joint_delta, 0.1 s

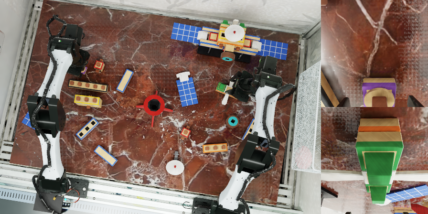R joints -7 132 112 -66 -29 98, 469 -281 75, 13 48 -87, -97 25 -1, 47. L joints 1 139 120 -71 -1 -78, 467 316 28, -1 1 -100, 98 -19 -1, 53. Camera 126 -62 1361, 17 3 -98, 15 -99 0

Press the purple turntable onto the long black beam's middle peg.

R500506509492501498501 L504508481529500508501
